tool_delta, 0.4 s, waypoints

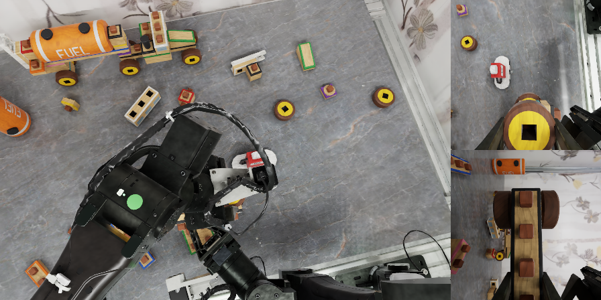R -58 588 28, -70 0 72, -1 -100 0, 31. L 5 544 73, 49 87 10, 16 2 -99, 51. Camera 759, 0 96 27, 100 0 0

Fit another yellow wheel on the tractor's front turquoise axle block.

R500517500495500502469 L483504515497493498459
